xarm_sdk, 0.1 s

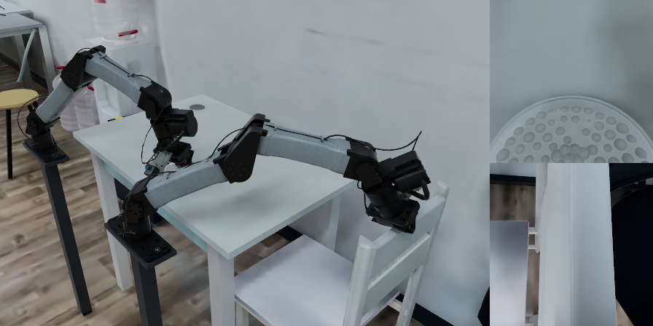R 450 -752 71, 59 -16 -79, -1 -98 18, 40. L 257 -117 24, 28 -1 -96, -25 97 -8, 53. Camera -368 -1109 696, 58 65 -49, 74 -67 0
right.set_servo_cartesian([449.8, -751.9, 70.7, 167.0, -35.4, 6.8])
right.set_gripper_position(370)
left.set_servo_cartesian([257.5, -117.4, 24.4, -175.2, 15.7, -164.4])
left.set_gripper_position(487)

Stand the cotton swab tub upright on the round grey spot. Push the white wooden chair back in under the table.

right.set_servo_cartesian([464.1, -720.6, 67.4, 171.9, -37.4, 7.2])
right.set_gripper_position(357)
left.set_servo_cartesian([256.2, -115.6, 25.2, -175.7, 16.0, -164.5])
left.set_gripper_position(115)
